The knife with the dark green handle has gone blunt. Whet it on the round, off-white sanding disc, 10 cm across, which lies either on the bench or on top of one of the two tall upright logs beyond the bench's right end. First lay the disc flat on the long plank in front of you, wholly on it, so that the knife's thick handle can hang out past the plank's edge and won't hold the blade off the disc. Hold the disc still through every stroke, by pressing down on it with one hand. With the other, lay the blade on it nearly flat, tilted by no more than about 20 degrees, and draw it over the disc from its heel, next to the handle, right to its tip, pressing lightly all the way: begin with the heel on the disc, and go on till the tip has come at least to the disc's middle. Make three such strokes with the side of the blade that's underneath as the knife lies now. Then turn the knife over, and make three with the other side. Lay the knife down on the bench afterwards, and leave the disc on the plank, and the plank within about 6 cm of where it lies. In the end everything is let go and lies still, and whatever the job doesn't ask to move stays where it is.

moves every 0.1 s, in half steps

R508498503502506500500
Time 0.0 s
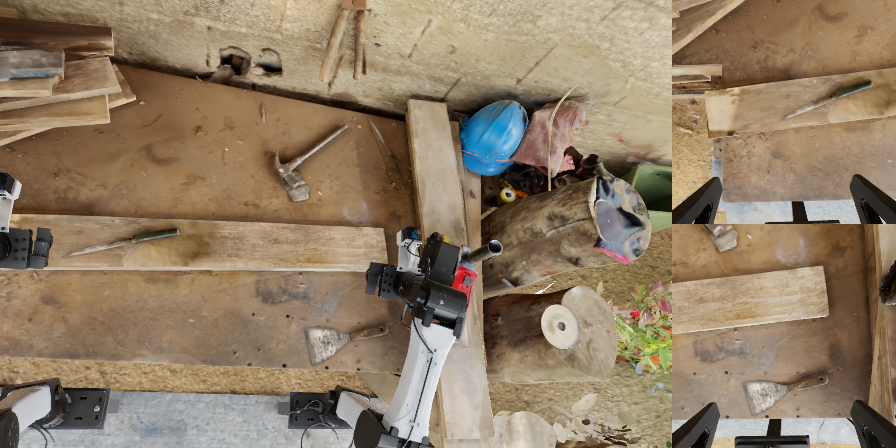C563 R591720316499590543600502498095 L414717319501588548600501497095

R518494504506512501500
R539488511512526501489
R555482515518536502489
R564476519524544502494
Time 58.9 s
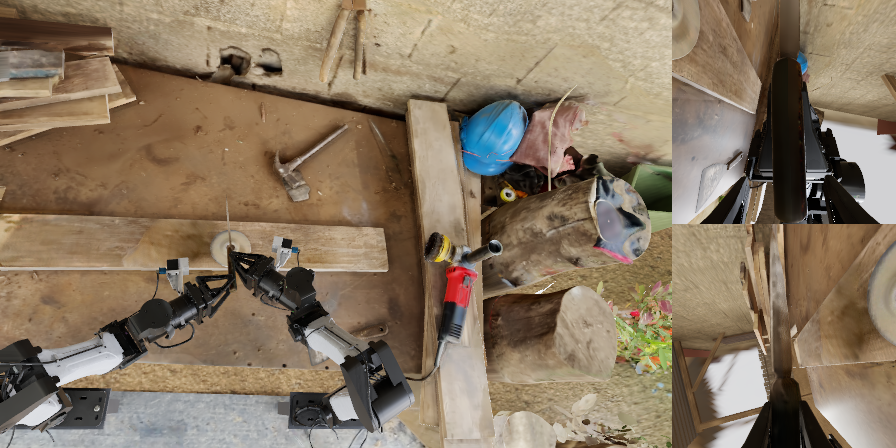C563 R506753330418519554510597480020 L509749314580512558500402521055

L515504515
L513504513
L509500511500498500460
L507498507500498500460
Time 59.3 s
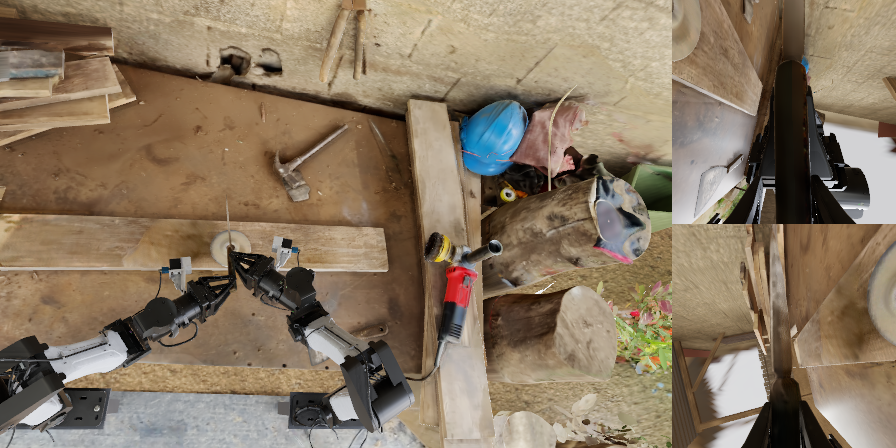C563 R506753330418519554510597480020 L510750315580513559500402521029

L507498507500498500474
L506504505498500502488
L506504505498500502488
L504502506498500502488
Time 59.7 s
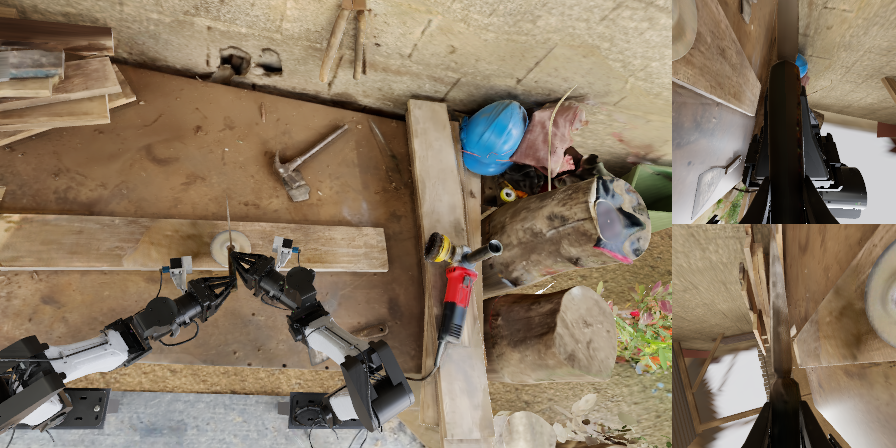C563 R507753330418520554510597479020 L510749316580513559500402521022

L504504504
L502504502
hold
R496498498
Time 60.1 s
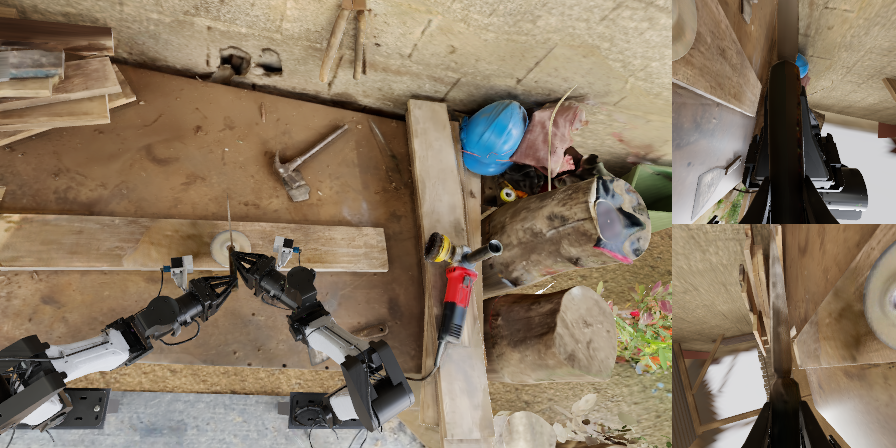C563 R507753331418520554510597479020 L511749316579513559500402521022

R496498498
R496498498
R496498496
R496498496
R496498496
R498498496
R498496496
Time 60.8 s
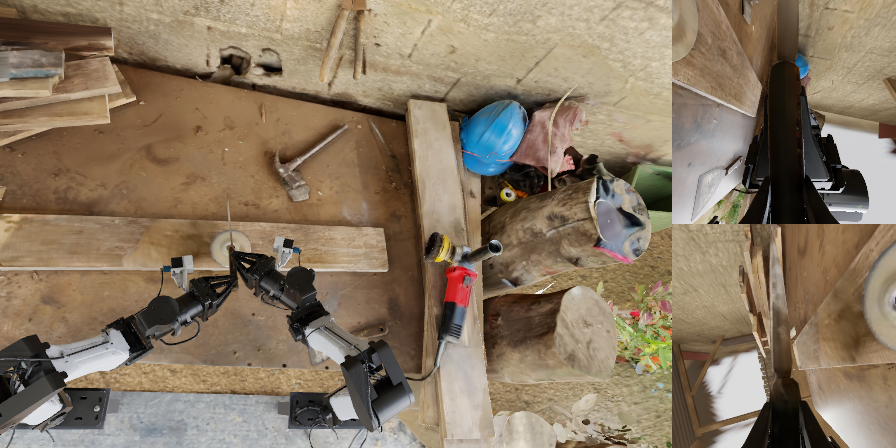C563 R507753331419520555510597479020 L511750316579513560500402522022

R498496496
R498496498
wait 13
R500498498500500500531
R500498498500500500531
R512498495500500500525
R532502499 L500486500504500496490
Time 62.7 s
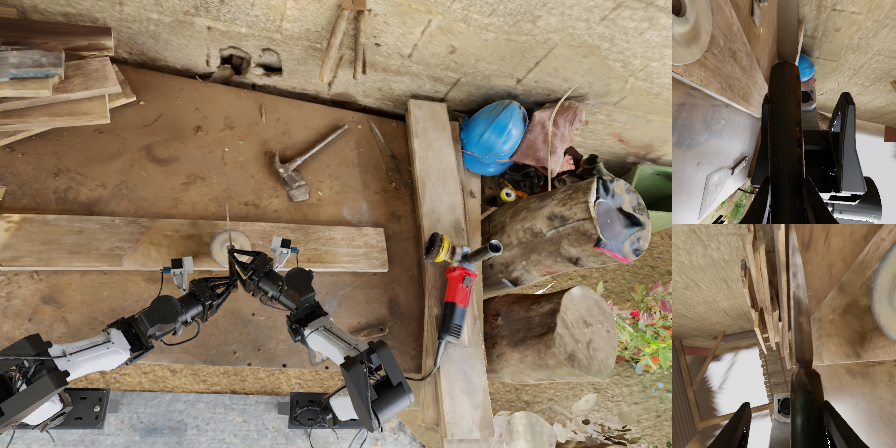C563 R506752330417519553509598480050 L510752316579517559503403524022

R556502495 L500482500506500496490
R573502490496504496500 L498486500
R576512500495498488460 L498496500503500510490
R569526508492490481460 L498504500504500522490
